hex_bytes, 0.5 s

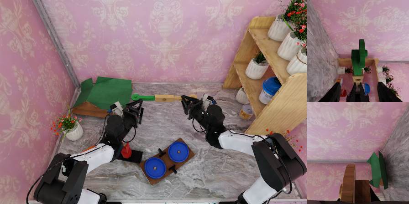R 141 663 549, -55 1 83, 0 100 -1, 17. L -60 662 507, 50 0 87, -1 -100 0, 58. Camera 891, 0 78 62, 100 0 0

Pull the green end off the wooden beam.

800800800800800800E198158648F58267A28005CC
